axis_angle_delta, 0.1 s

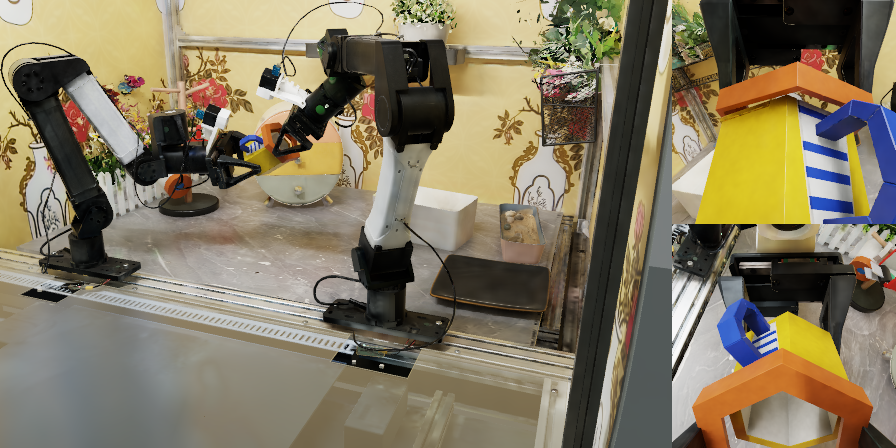R 178 -42 267, 5 75 -66, 93 20 30, 79. L 185 18 222, 18 -98 6, -93 -19 -32, 68. Camera -887 -568 528, 87 34 -34, 37 -93 0

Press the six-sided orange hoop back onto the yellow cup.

right position: 0.2 0.2 -0.7; rotation: 0.92 0.14 0.37 6.5; gripper: 6.8
left position: -0.1 0.0 0.4; rotation: -0.58 -0.68 -0.45 1.2; gripper: 5.7
